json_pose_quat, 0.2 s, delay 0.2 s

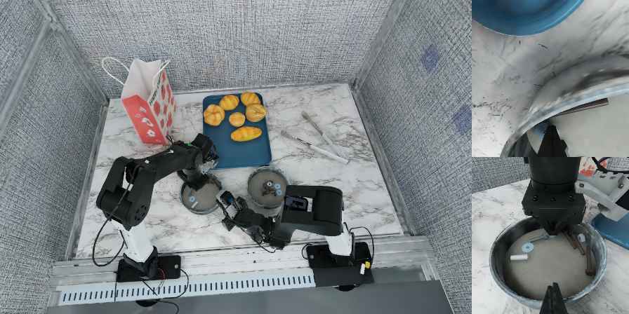R 193 72 51, 67 68 -29, 71 -71 -3, 0. L 287 162 18, 7 9 -99, -72 -68 -11, 0. Camera -142 14 935, 50 -1 -87, -6 -100 -2
{"right": {"position": [0.193, 0.072, 0.051], "rotation": [0.240, -0.745, -0.300, -0.546], "gripper": 0.000}, "left": {"position": [0.287, 0.162, 0.018], "rotation": [0.056, -0.916, 0.397, -0.016], "gripper": 0.000}}

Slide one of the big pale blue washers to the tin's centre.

{"right": {"position": [0.190, 0.064, 0.036], "rotation": [0.220, -0.757, -0.314, -0.530]}, "left": {"position": [0.262, 0.136, 0.013], "rotation": [0.011, -0.921, 0.390, 0.003]}}
